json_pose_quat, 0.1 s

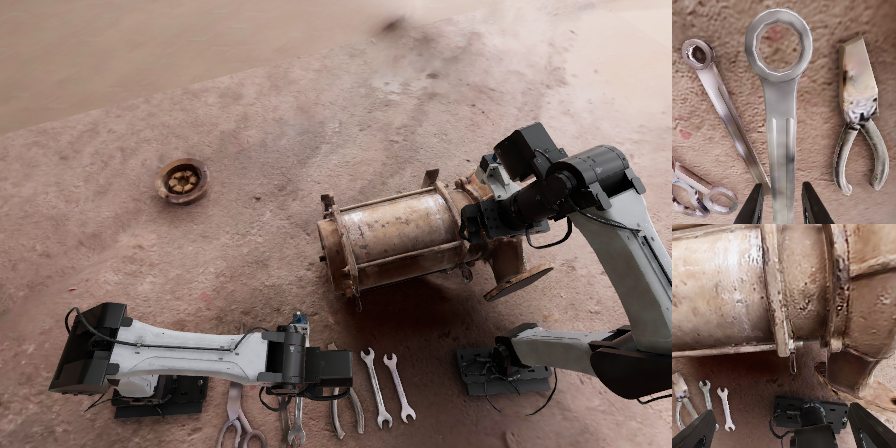R 201 -304 279, 23 10 -97, 13 -99 -7, 93. L -19 69 84, -1 1 -100, -9 -100 -1, 29. Camera -109 -7 864, 50 -2 -86, -6 -100 -1
{"right": {"position": [0.201, -0.304, 0.279], "rotation": [0.041, -0.990, -0.063, -0.119], "gripper": 0.093}, "left": {"position": [-0.019, 0.069, 0.084], "rotation": [0.007, -0.999, 0.045, 0.006], "gripper": 0.029}}

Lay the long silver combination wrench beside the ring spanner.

{"right": {"position": [0.224, -0.337, 0.290], "rotation": [0.014, -0.986, -0.085, -0.140], "gripper": 0.094}, "left": {"position": [-0.026, 0.064, 0.061], "rotation": [0.006, -0.999, -0.041, 0.006], "gripper": 0.000}}
